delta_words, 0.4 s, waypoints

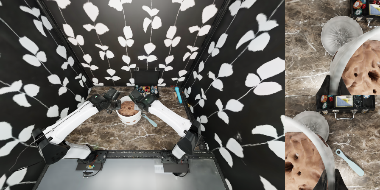R -3 573 359, -5 86 51, 100 8 -2, 13. L -192 575 362, 6 87 48, 100 -8 3, 12. Camera 793, 1 77 64, 100 -1 0

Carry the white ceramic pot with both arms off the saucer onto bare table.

R right 31 up 59 near 80 tipaway 9 cw 2 tipleft 7 close 13 L right 19 up 57 near 81 tipaway 10 ccw 1 tipright 7 close 12
